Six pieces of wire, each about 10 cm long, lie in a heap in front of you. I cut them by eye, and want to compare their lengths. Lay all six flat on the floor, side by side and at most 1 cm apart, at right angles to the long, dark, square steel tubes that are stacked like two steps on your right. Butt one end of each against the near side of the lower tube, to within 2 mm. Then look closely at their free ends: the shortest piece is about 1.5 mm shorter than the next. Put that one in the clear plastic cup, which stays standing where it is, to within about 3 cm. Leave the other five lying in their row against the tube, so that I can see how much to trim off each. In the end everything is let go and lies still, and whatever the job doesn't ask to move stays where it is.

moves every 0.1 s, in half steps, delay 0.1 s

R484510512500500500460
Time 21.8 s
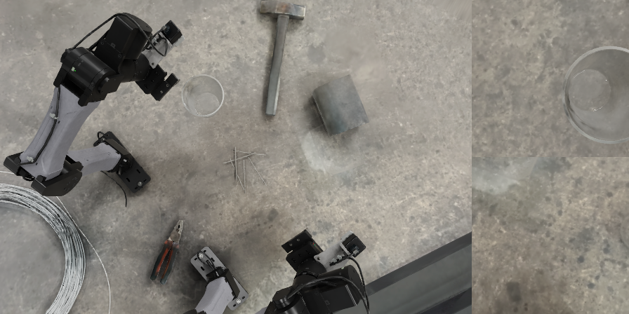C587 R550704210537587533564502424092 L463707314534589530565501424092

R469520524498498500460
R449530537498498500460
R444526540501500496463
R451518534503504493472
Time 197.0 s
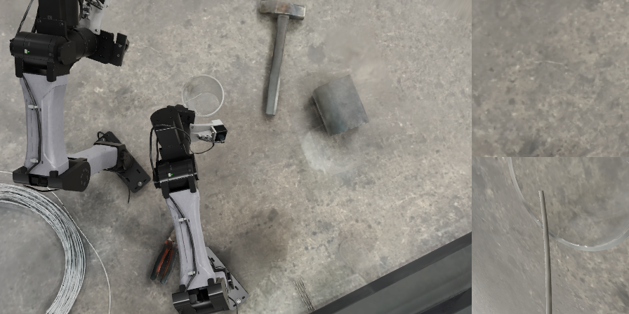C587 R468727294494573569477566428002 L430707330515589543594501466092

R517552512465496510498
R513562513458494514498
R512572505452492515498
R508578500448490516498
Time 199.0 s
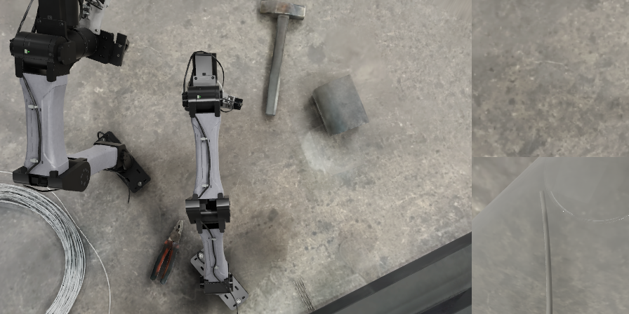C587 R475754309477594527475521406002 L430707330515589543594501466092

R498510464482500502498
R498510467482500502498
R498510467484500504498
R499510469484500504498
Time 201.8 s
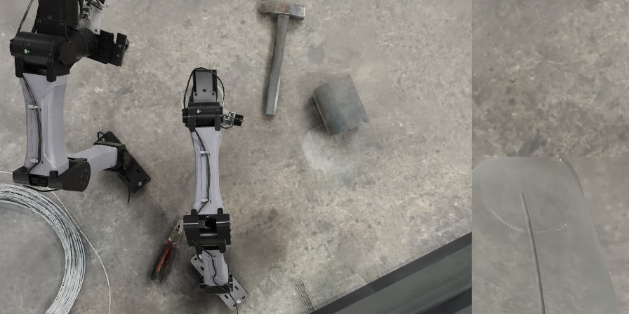C587 R475753297479594526475520405012 L430707331515589543594501466092

R477390506558508484500
R479396505556510485500
R482396504556512485500
R485400497544512487500
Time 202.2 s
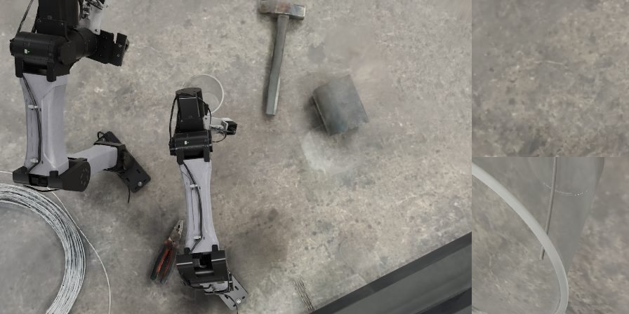C587 R472741293485588545477542412012 L430707331515589543594501466092

R487404489533510492500
R493422479524510496500
R498444467516508498500
R498458466512508499500
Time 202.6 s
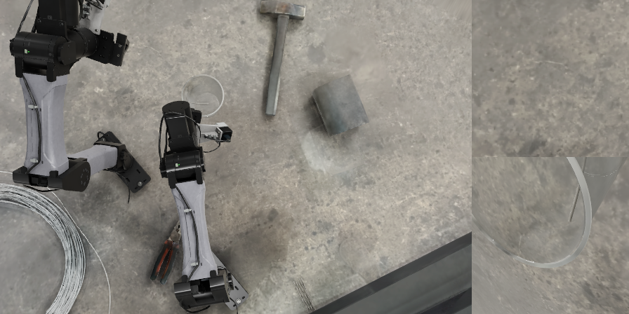C587 R470732290489582556478553418012 L430707331515589543594501466092

R495462472512506499500
R494466483510506498500
R495468487510504498500
R497470486510504498500
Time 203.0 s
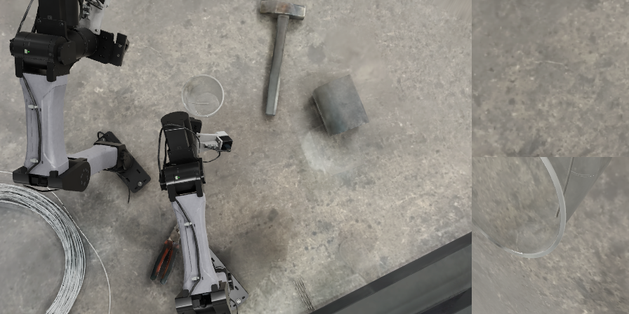C587 R470730285489582557477554419012 L430707331515589543594501466092

R498472482510504500500
R497470480510504500500
R496468482510504500500
R494468485510504500500
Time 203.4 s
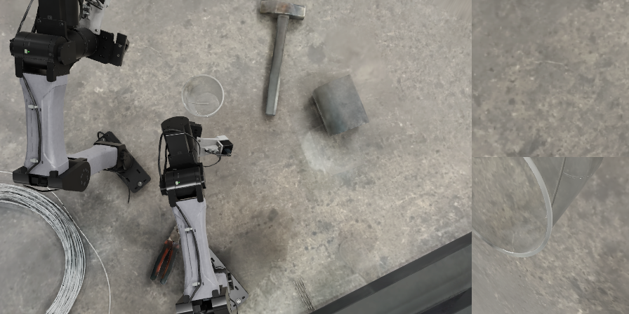C587 R470730282490582557477553419012 L430707331515589543594501466092

R496472491510504500500
R495474495510504500500
R495474497510506500500
R494474499510506500500
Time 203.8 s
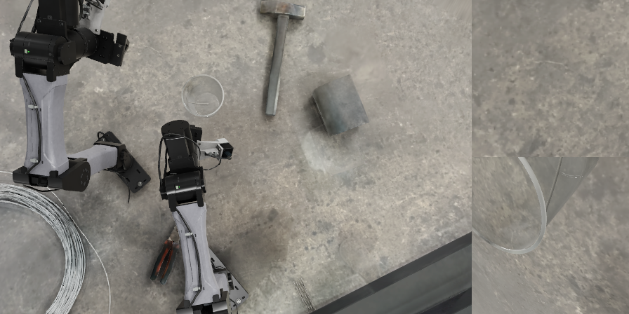C587 R470730280489582557477553419012 L430707331515589543594501466092

R494472501510504500500
R495470503510504500500
R497472503510504500500
R499478504508504500500
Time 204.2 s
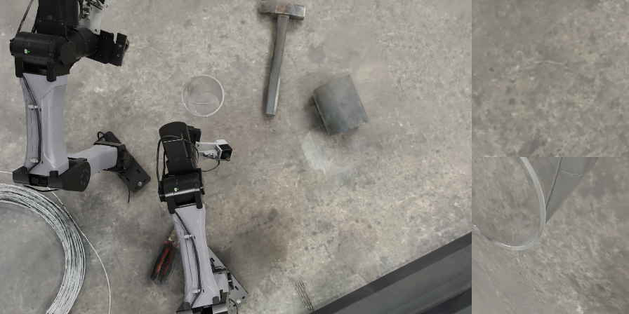C587 R470728279490581558477555420012 L430707331515589543594501466092

R499486506506502499500
R499494506
R499496504
R499498504
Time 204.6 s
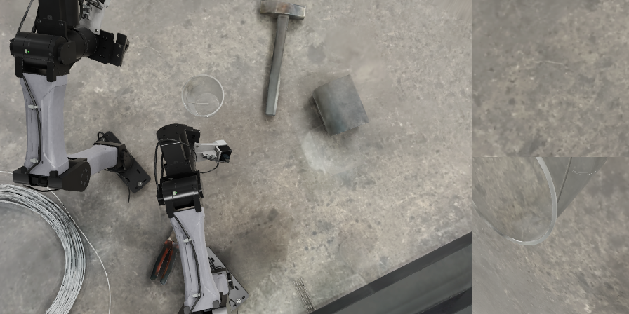C587 R470726280491579560476557421012 L430707331515589543594501466092

hold
hold
hold
hold
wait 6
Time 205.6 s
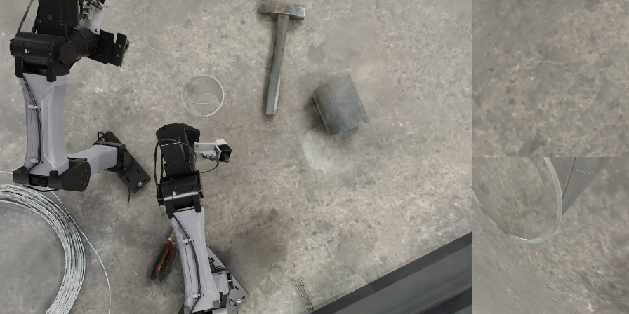C587 R470726280491579561476558422012 L430707331515589543594501466092

hold
hold
